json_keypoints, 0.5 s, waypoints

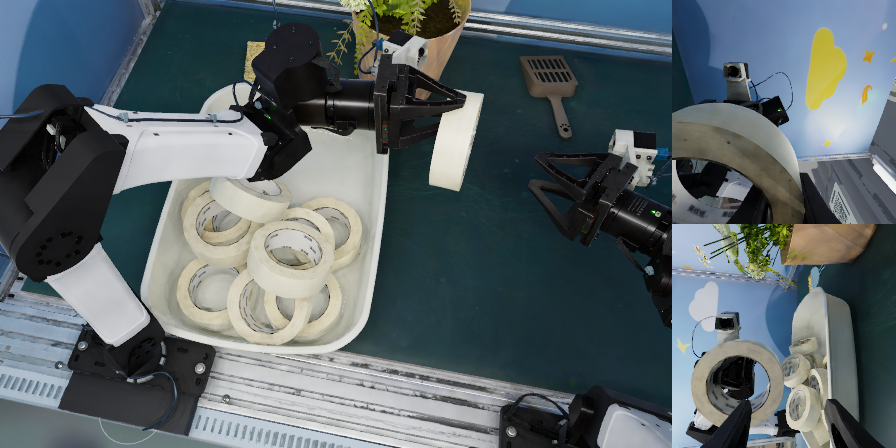R 276 -188 227, 51 85 -16, 0 -19 -98, 52. L 281 -62 313, 2 -99 11, 3 11 99, 22. Camera -117 -1 746, 47 9 -88, 19 -98 0
{"right": {"points": [214.9, -289.8, 246.5, 275.8, -181.5, 262.0, 275.6, -195.0, 191.8]}, "left": {"points": [278.4, 57.4, 300.2, 281.8, -59.5, 334.4, 280.3, -64.2, 292.3]}}

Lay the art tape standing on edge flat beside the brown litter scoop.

{"right": {"points": [210.8, -275.1, 258.6, 265.9, -164.5, 278.4, 265.6, -174.6, 208.0]}, "left": {"points": [277.2, 57.9, 304.3, 279.3, -59.9, 329.5, 279.0, -62.4, 309.7]}}
